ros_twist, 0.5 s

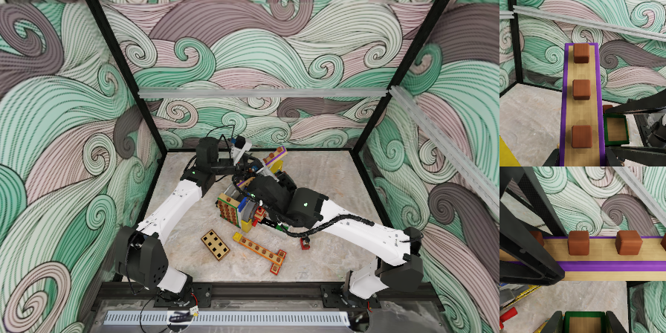R 294 -26 348, 93 -5 -36, 21 -75 62, 32. L 329 23 357, 12 -99 -10, -98 -13 17, 31. Camera -116 52 876, 65 1 -76, 0 -100 -1

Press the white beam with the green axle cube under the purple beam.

right_twist: {linear: {x: -0.001, y: 0.004, z: 0.004}, angular: {x: 0.00, y: 0.00, z: 0.00}}
right_gripper: {position: 0.000}
left_twist: {linear: {x: 0.000, y: 0.000, z: 0.000}, angular: {x: 0.00, y: 0.00, z: 0.00}}
left_gripper: {position: 0.000}
